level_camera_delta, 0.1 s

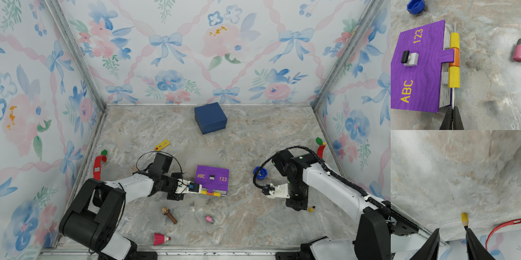R 365 802 295, 31 95 -8, 33 -2 94, 33. L -16 842 364, 73 68 10, -15 31 -94, 3. Camera 881, 0 78 62, 100 0 0

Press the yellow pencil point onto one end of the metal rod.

R532501510500478491501 L500500500500500500497
